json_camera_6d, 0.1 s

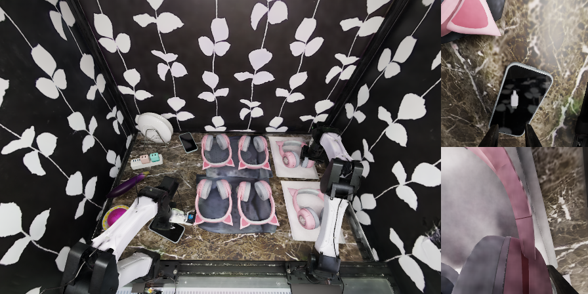R 462 74 1027, 9 53 84, 94 23 -24, 58. L -209 305 803, -1 62 79, -11 78 -61, 30. Camera 897, 2 -64 -77
{"right": {"position": [0.462, 0.074, 1.027], "rotation": [0.321, -0.814, 0.484, 0.943, 0.229, -0.240], "gripper": 0.058}, "left": {"position": [-0.209, 0.305, 0.803], "rotation": [0.994, 0.091, -0.063, -0.110, 0.782, -0.613], "gripper": 0.030}}

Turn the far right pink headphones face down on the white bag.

{"right": {"position": [0.462, 0.074, 1.027], "rotation": [0.321, -0.814, 0.484, 0.943, 0.229, -0.240], "gripper": 0.017}, "left": {"position": [-0.211, 0.309, 0.801], "rotation": [0.994, 0.095, -0.057, -0.109, 0.764, -0.636], "gripper": 0.030}}
